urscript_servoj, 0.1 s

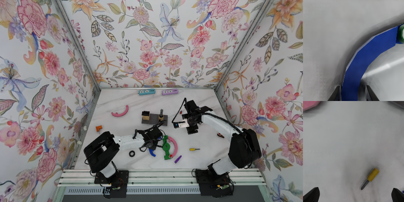R joints 22 90 65 -53 0 -80, 296 -184 96, 20 8 -98, 95 21 21, 90. L joints -54 92 46 -27 -7 -31, 202 65 15, 29 -15 -95, -38 -92 4, 30. Camera -128 70 892, 63 -1 -77, -1 -100 0
servoj([0.3873, 1.5643, 1.1390, -0.9254, 0.0025, -1.4005]) # right
rq_move(10) # right
servoj([-0.9430, 1.6124, 0.8051, -0.4737, -0.1305, -0.5367]) # left
rq_move(175) # left

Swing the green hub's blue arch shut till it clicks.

rq_move(7) # right
servoj([-0.9989, 1.6023, 0.8079, -0.5272, -0.2202, -0.7204]) # left
rq_move(177) # left
